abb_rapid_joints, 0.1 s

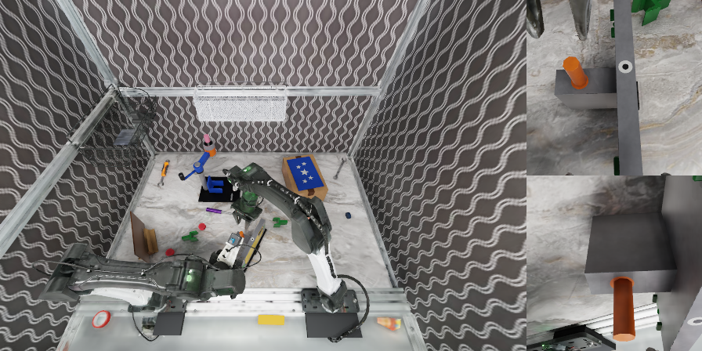R joints 44 122 112 -85 -23 74, 236 13 140, -33 22 -92, -52 -86 -2, 34. L joints -90 72 51 -44 -40 -53, 110 28 162, 63 -32 -71, -46 -89 -1, 44. Camera -105 -61 883, 62 0 -79, 0 -100 1
T_ROB_R: MoveAbsJ [44.0,121.6,111.7,-85.1,-22.6,73.6], vmax, fine, tool0;
T_ROB_R: g_MoveTo 33.9;
T_ROB_L: MoveAbsJ [-89.9,72.2,51.0,-43.5,-39.5,-52.6], vmax, fine, tool0;
T_ROB_L: g_MoveTo 43.6;

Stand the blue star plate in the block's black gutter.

T_ROB_R: MoveAbsJ [40.2,119.7,112.2,-88.1,-17.3,65.9], vmax, fine, tool0;
T_ROB_R: g_MoveTo 33.7;
T_ROB_L: MoveAbsJ [-81.0,77.0,54.6,-38.4,-31.4,-43.5], vmax, fine, tool0;
T_ROB_L: g_MoveTo 44.4;
